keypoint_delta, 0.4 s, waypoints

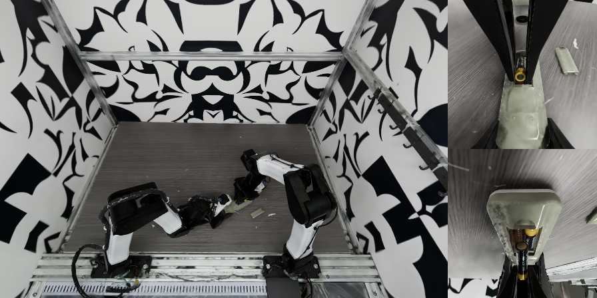R 69 821 379, -41 88 -24, 49 -1 -87, 10. L 25 859 352, 77 48 43, 48 0 -87, 50. Camera 871, 1 78 62, 100 -1 0

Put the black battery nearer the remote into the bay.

R497508498504501497499501506 L500500500495500510505500490
